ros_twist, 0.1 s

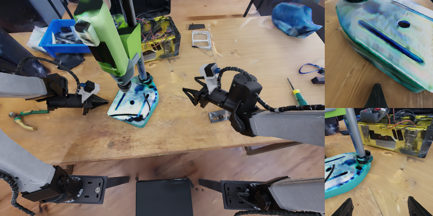R 368 -99 118, 63 73 -28, 75 -66 -7, 72. L 337 266 19, 25 -81 -52, -95 -32 4, 0. Camera 61 -2 557, 43 2 -90, 3 -100 -1

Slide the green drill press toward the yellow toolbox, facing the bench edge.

right_twist: {linear: {x: 0.049, y: 0.139, z: -0.050}, angular: {x: 0.27, y: -0.24, z: 0.22}}
right_gripper: {position: 0.067}
left_twist: {linear: {x: -0.022, y: 0.009, z: 0.004}, angular: {x: 0.01, y: -0.03, z: 0.04}}
left_gripper: {position: 0.000}
